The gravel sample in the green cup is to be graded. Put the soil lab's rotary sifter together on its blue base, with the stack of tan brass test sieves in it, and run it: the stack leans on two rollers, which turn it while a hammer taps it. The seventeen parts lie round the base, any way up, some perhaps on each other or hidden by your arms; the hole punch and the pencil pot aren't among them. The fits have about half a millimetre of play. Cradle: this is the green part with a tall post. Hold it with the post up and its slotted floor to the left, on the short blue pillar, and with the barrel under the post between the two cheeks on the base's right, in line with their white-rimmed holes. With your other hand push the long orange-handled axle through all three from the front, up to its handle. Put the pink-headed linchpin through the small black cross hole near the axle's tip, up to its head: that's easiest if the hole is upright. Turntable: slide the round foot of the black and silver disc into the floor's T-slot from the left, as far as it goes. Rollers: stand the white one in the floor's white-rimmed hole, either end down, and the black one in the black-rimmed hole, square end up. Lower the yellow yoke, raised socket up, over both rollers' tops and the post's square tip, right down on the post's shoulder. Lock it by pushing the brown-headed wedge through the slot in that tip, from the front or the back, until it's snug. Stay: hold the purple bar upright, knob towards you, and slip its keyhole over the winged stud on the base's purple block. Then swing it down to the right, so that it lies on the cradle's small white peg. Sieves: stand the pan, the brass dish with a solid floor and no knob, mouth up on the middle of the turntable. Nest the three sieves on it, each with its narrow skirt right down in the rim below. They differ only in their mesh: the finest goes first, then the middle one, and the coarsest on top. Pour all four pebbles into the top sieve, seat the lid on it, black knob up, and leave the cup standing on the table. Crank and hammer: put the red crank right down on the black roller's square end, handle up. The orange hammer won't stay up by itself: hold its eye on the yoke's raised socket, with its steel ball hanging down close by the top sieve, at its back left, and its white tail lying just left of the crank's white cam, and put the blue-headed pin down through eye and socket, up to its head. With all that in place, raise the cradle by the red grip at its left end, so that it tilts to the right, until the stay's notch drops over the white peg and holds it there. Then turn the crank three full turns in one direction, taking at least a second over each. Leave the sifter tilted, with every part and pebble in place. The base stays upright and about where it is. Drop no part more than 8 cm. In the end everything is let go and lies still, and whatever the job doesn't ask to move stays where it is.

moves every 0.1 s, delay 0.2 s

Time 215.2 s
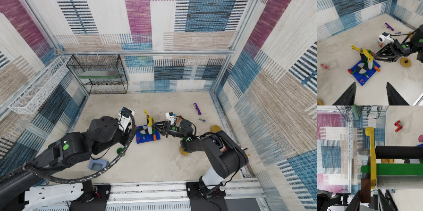C551 R493658338405502531502600499025 L471623317547557567582499443046

R532507499502497491511
R527503501503497492506
R525502504505497490500
R522505506505496488500
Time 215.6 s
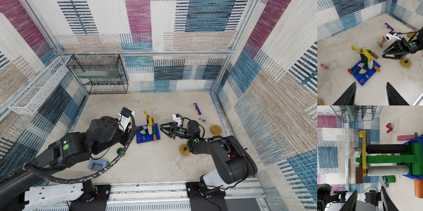C551 R503660337406508533508600498035 L471623317547557567582499443046

R524503510506496486500
R526503513507496485500
R525506512507495484500
R525509509506495484500
